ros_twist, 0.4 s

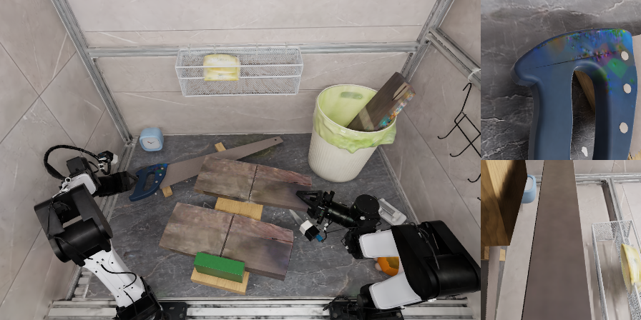R 295 -136 185, 50 87 1, 2 -2 100, 19. L 414 459 101, 63 -29 -72, 1 -93 38, 53. Camera -134 34 876, 64 1 -77, 0 -100 -2

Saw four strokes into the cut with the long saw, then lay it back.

right_twist: {linear: {x: -0.001, y: -0.001, z: 0.000}, angular: {x: 0.00, y: 0.00, z: 0.00}}
right_gripper: {position: 0.000}
left_twist: {linear: {x: 0.000, y: 0.001, z: 0.000}, angular: {x: 0.01, y: -0.01, z: 0.00}}
left_gripper: {position: 0.052}
